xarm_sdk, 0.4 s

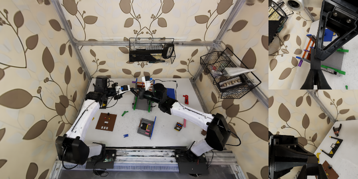R 330 85 320, 47 87 -12, 56 -40 -72, 15. L 335 128 313, 46 -79 -40, -82 -20 -54, 7. Camera -127 70 889, 63 1 -78, 1 -100 -1
right.set_servo_cartesian([329.7, 85.0, 320.1, -99.3, -43.1, -21.9])
right.set_gripper_position(140)
left.set_servo_cartesian([334.9, 128.3, 313.5, -126.6, -47.4, -121.2])
left.set_gripper_position(63)

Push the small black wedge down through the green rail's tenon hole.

right.set_servo_cartesian([333.3, 82.4, 315.9, -100.8, -43.7, -21.6])
right.set_gripper_position(263)
left.set_servo_cartesian([337.8, 128.9, 312.2, -126.7, -47.2, -120.6])
left.set_gripper_position(0)
